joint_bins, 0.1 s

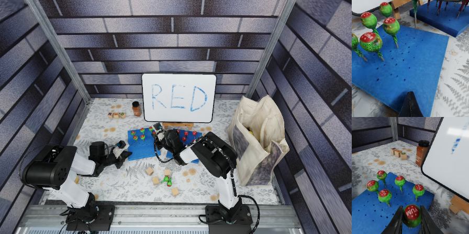R joints 43 113 48 49 0 -1, 377 44 101, 70 65 -29, 69 -73 2, 25. L joints -3 94 15 38 41 32, 292 181 30, 54 -68 -50, -80 -60 -5, 0. Camera -142 -76 873, 64 0 -77, 0 -100 0

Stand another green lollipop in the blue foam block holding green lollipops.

128 130 128 130 128 128 0 128 128 128 128 128 128 0
